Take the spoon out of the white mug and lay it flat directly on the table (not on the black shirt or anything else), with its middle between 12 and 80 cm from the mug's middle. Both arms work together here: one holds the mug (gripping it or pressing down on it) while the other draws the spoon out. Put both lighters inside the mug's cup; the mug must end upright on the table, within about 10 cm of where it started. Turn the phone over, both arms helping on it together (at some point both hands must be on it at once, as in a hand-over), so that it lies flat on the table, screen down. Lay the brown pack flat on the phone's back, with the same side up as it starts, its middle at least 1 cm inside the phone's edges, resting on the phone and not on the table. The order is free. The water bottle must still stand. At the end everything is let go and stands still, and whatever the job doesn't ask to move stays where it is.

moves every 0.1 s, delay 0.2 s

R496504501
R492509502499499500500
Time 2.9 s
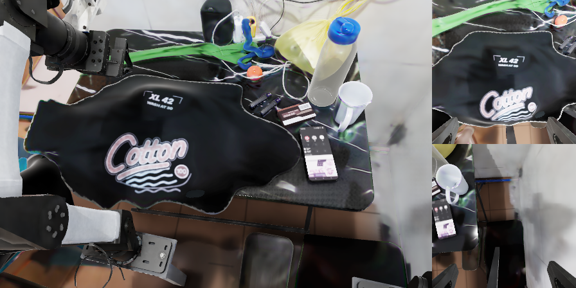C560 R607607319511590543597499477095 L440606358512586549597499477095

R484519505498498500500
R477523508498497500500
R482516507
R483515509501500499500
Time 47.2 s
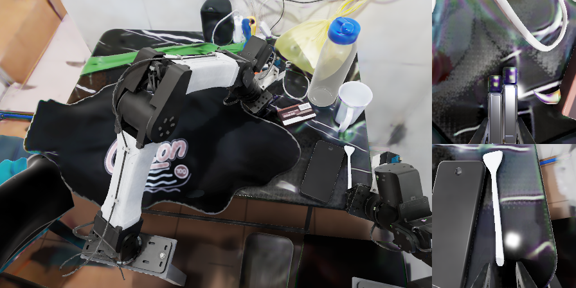C560 R568680315489582556592531474028 L520684388535590526559501419029

R500493504 L500499496
R500490504 L499496497
R500483503 L499489497
R500478502 L499481497
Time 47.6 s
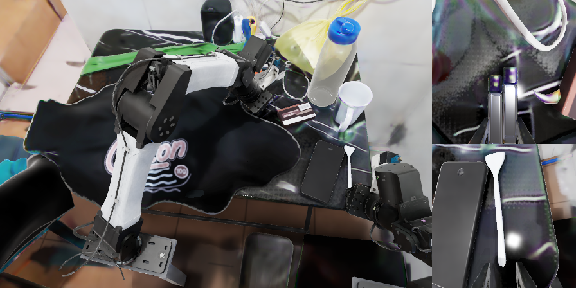C560 R567679315488581558591532475028 L520684388535590526559500419029

R501474502497502501500 L500472496499501500500
R502475500494503502500 L502462498501501498500
R504479500489506506500 L508456497504504493500
R505482499486508509500 L514451498507506489500
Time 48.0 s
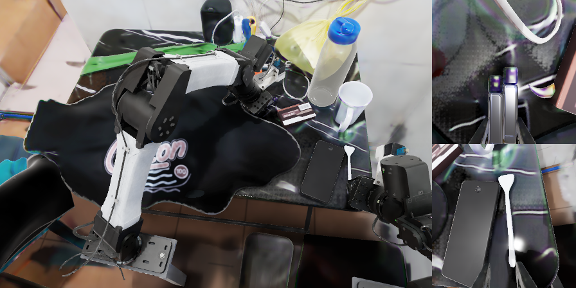C560 R567670318487579561590534475028 L520683385534592520558496419029

R505485500483511512500 L524449497511509482500
R504487500480512514500 L532448497514512477500
R503489499479512516500 L539449497516514472500
R502488499479513517500 L544447499518515469500
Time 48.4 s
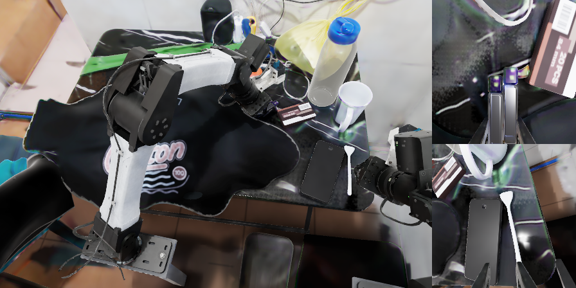C560 R570662323486583554583540461028 L520680377541590513553488416029

R501487499479513518500 L547444501519515467500
R500487499479513519500 L548441502520515466500
R499486499479513519500 L549438502520515465500
R499486497479513519500 L548437500521515465500
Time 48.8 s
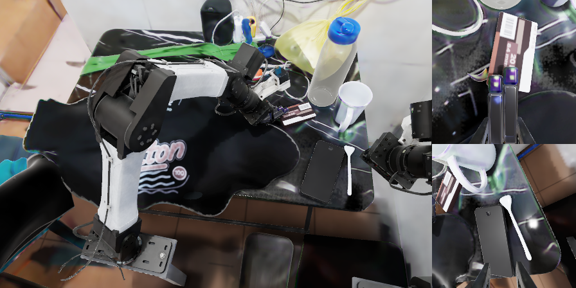C560 R572655328478587544568546443028 L527677370561579508539480410029

R498485497479513519500 L547435498521516465500
R498485497478513519500 L547434497521516464500
R496492493482509514500 L538437503520511471500
R496491493482509515500 L537438502519511470500
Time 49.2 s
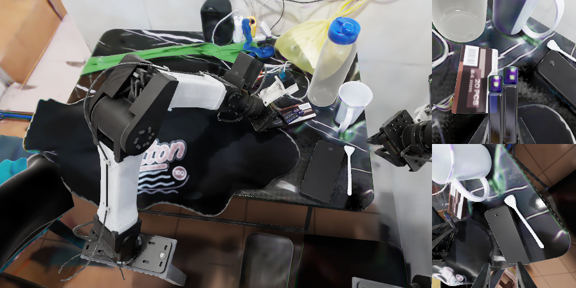C560 R575649333468588535550547427028 L536672364579562502521476405029

R497489493481510516500 L536439499518511469500
R499484500480512518500 L538440493517513467500
R499482501480513519500 L539443490517514466500
R497482498478513520500 L539448488516515466500
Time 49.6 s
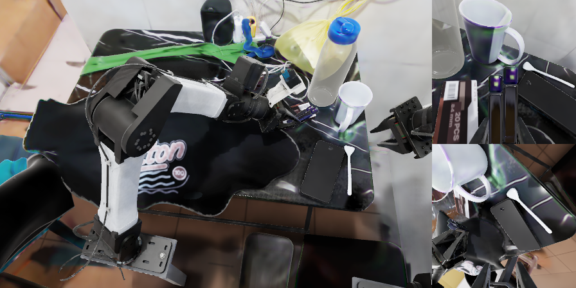C560 R576645336460587529535544417028 L544664360590544496506480402029

R496482496477514521500 L536450486515514467500
R495482497477514521507 L532450487515513468500
R493483497477514521507 L528448488515511469500
R489485498477514522514 L523449493514509473500
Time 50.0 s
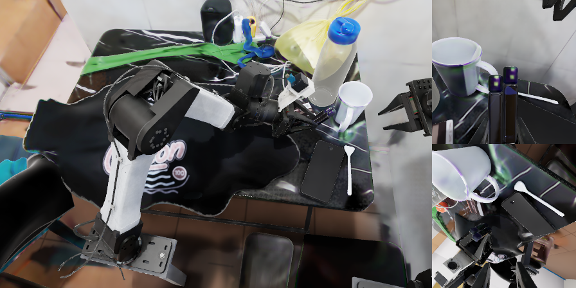C560 R578638341449583524515536408031 L553660354596522484488484402029

R486487500477514522511 L519450497514506476500
R483491500477513521516 L514451502513503480500
R482493501479512519511 L511454505513501483500
R482495500481511517506 L509459506512500486500
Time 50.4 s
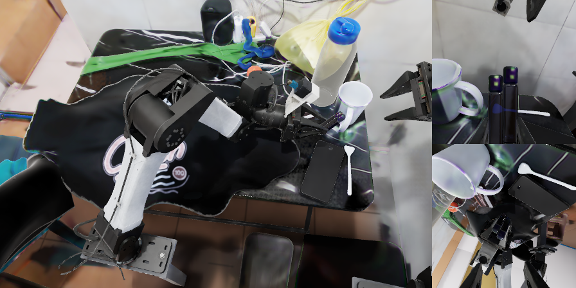C560 R577634345438576520497523403050 L557657350597509477478488403029

R486497497485508513500 L509463507511499488500
R488497497486506511500 L509465507511498489500
R488497497487505511500 L509466508510498489500
R487498499487505511500 L508469506509498490500
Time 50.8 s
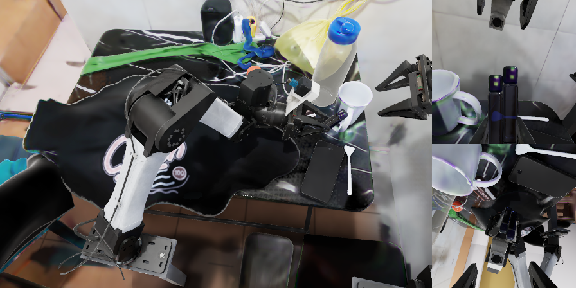C560 R576633348432570520485513402055 L557654350597506475476491403029

R486499498487505510500 L505476505508498492500
R486499498488504510500 L502484504505498495500
R487498498489504509500 L501489503503498497500
R489499497490502508500 L500492502502499498500
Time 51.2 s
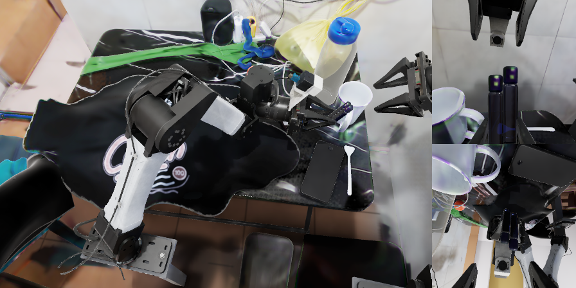C560 R574633350428567519479506402055 L559649351597501476476499403029

R491499496492501506500 L500493501
R491500494493500505500 L500494500
R492501493493500504500 L500495500
R492501493494499504500 L500495500
